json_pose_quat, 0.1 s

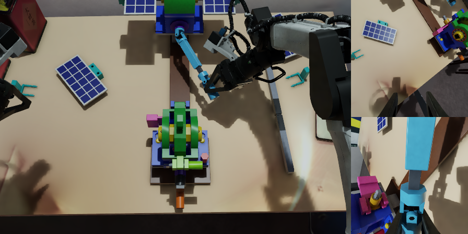R 436 -93 94, -16 73 -66, 48 -53 -70, 24. L 301 280 308, 29 -38 -88, -57 -81 16, 39. Camera 12 -7 856, 41 0 -91, -1 -100 -1
{"right": {"position": [0.436, -0.093, 0.094], "rotation": [0.409, -0.875, -0.258, -0.029], "gripper": 0.024}, "left": {"position": [0.301, 0.280, 0.308], "rotation": [0.144, 0.930, -0.274, 0.197], "gripper": 0.039}}

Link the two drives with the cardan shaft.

{"right": {"position": [0.435, -0.074, 0.087], "rotation": [0.465, -0.862, -0.200, -0.013], "gripper": 0.000}, "left": {"rotation": [0.144, 0.930, -0.274, 0.196], "gripper": 0.040}}
